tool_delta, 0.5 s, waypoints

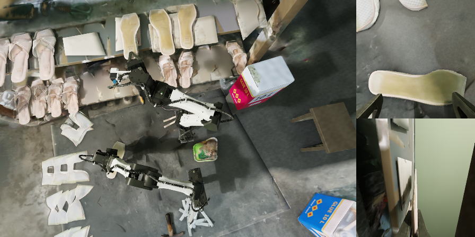R -195 664 440, -38 7 92, -4 -100 6, 6. L -453 1183 17, -46 88 7, 15 0 99, 94. Camera 1294, 0 97 24, 100 0 0

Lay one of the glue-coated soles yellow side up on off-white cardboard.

R509500515497508503494 L501499500500500500501
